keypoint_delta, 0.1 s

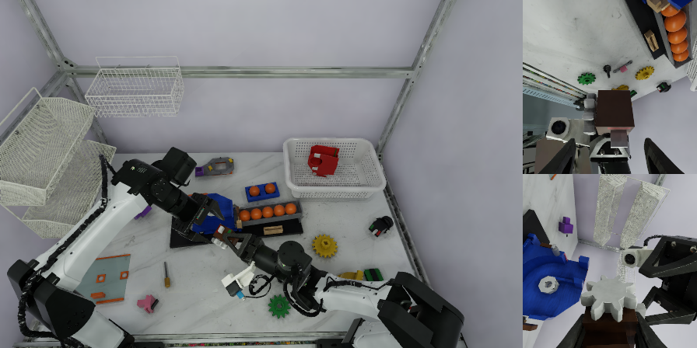R -74 676 351, -87 1 49, -14 -96 -22, 40. L -111 637 359, 57 82 -6, 46 -27 84, 61. Camera 891, 1 76 65, 100 -1 0

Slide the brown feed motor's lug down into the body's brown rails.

R500500500494461491506539509 L505508499499499500499499500
